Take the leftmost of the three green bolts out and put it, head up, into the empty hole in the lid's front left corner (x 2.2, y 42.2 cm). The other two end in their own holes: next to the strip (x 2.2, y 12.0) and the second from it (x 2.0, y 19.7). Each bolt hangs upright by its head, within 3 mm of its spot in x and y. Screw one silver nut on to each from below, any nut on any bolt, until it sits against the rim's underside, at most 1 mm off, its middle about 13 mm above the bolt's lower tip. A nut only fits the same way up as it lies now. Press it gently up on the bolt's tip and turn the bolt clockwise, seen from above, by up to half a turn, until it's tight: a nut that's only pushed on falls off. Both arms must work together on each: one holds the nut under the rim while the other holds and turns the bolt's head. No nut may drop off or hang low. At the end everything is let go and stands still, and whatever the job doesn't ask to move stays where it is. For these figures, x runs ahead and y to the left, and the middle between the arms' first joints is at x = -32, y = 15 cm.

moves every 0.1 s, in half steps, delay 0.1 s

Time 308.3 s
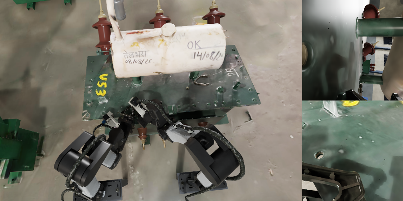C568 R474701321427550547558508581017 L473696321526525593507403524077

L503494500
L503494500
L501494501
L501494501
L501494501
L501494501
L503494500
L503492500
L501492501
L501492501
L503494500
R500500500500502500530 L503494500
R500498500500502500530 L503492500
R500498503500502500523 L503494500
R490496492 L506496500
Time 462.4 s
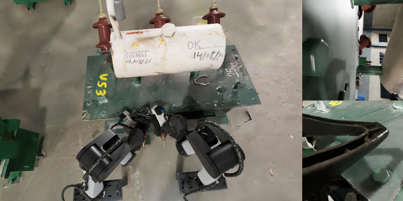C568 R492704313425534556565524572000 L491696323528520594506402519077

R496490463497490503500 L498472504512498492500
R496494463496488504500 L498472504512498492500
R499496463496486504500 L498472504512498492500
R496498463494486503500 L498472504512498492500
R493496466496486504500 L498472504512498492500
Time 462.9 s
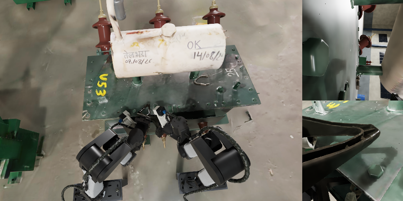C568 R494703312427534559567523570000 L491696323528520594506402519077

R489494470496484504500 L500472503512500492500
R489498470496484504500 L500472503512500492500
R489498470496484504500 L500472503512500492500
R487494468497484506500 L500472503512500492500
R486494470497484506500 L498472504512498492500
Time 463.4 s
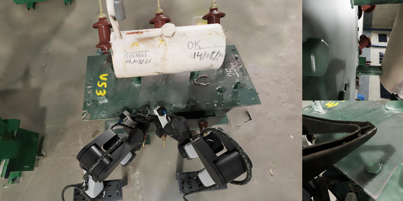C568 R495703312427535559568524570000 L491696323528519594506402519077

R486494470497484506500 L498472504510498493500
R486494470497484506500 L500472503510500493500
R486494470497484506500 L500472503510500493500
R486494470497484506500 L500472503510500493500
R487496471497486506500 L500472503510500493500
R490498477498488504500 L500472503510500493500
